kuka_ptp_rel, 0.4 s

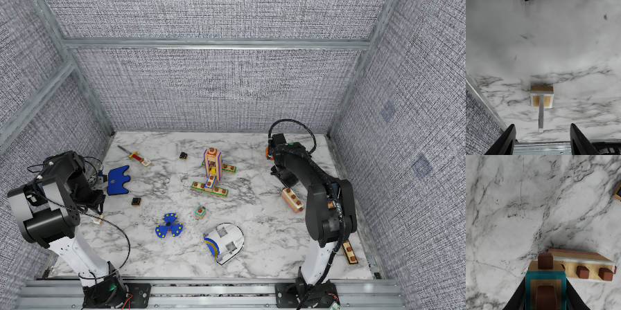R joints 11 105 83 -58 19 65, 381 -285 97, 21 -29 -93, -82 -57 -1, 31. L joints 27 108 80 -71 -6 34, 267 459 66, -20 3 -98, -14 -99 0, 56. Camera -128 -60 869, 64 -1 -77, 0 -100 1

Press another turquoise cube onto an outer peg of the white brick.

R: PTP_REL {A1 1.41, A2 -0.29, A3 -2.24, A4 0.84, A5 1.09, A6 3.36}
R: GRIP(0.0)
L: GRIP(55.9)
